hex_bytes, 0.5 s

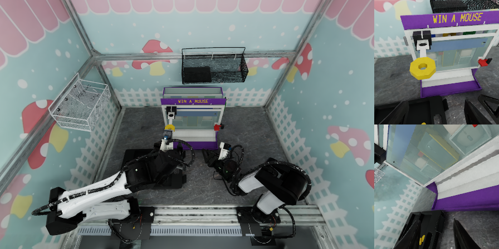R 100 755 411, -57 10 82, 56 77 30, 39. L -70 578 356, 14 33 93, 99 3 -16, 69. Camera 881, 0 78 62, 100 1 0

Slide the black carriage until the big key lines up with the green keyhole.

6357877DD8E25294BE9707E98088137E57F680E3E4
